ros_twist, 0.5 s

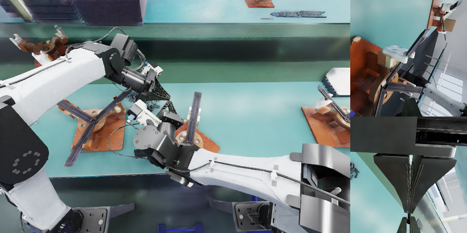R 329 4 185, 99 -11 -12, 5 -47 88, 5. L 358 10 187, -18 -86 -48, 6 -50 87, 2. Camera 69 -1 586, 47 -3 -88, -3 -100 2

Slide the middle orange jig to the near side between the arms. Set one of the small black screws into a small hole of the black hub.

right_twist: {linear: {x: 0.000, y: 0.000, z: 0.000}, angular: {x: 0.00, y: 0.00, z: 0.00}}
right_gripper: {position: 0.000}
left_twist: {linear: {x: 0.001, y: 0.002, z: -0.001}, angular: {x: 0.02, y: 0.00, z: 0.01}}
left_gripper: {position: 0.019}
